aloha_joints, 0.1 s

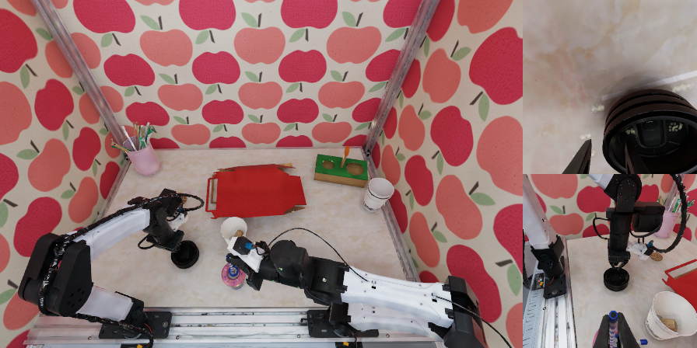R joints 71 49 32 -1 1 -1, 111 5 231, 33 89 -31, 94 -34 2, 6. L joints -17 85 51 -56 1 0, 222 232 51, 0 -1 -100, -31 -95 1, 29. Camera -139 -82 861, 65 1 -76, -1 -100 -2
[-0.303, 1.480, 0.889, -0.977, 0.016, 0.002, 0.31, 1.243, 0.849, 0.564, -0.022, 0.017, -0.018, 0.07]

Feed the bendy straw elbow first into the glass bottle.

[-0.303, 1.480, 0.889, -0.977, 0.016, 0.002, 0.31, 1.240, 0.864, 0.530, -0.023, 0.027, -0.004, 0.00]
